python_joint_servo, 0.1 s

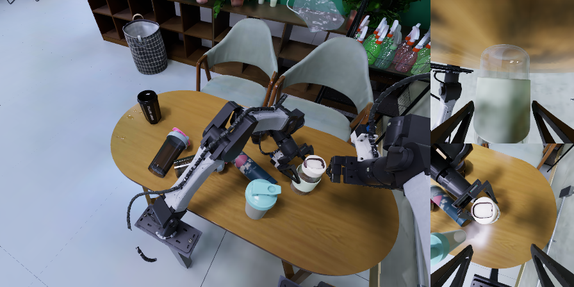R joints 6 74 75 -63 -6 -12, 301 -183 230, 45 16 -88, 34 -94 0, 93. L joints -27 137 110 -59 58 -100, 359 -105 88, -34 -78 -53, 93 -36 -6, 92. Camera -119 3 714, 56 28 -78, 46 -89 0
right.servo_j([0.110, 1.291, 1.305, -1.092, -0.108, -0.205])
right.gripper.move(0.093)
left.servo_j([-0.465, 2.387, 1.928, -1.025, 1.016, -1.743])
left.gripper.move(0.092)

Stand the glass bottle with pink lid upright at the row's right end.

right.servo_j([0.158, 1.299, 1.214, -0.924, -0.152, -0.238])
left.servo_j([-0.442, 2.360, 1.979, -1.084, 1.039, -1.704])
left.gripper.move(0.093)
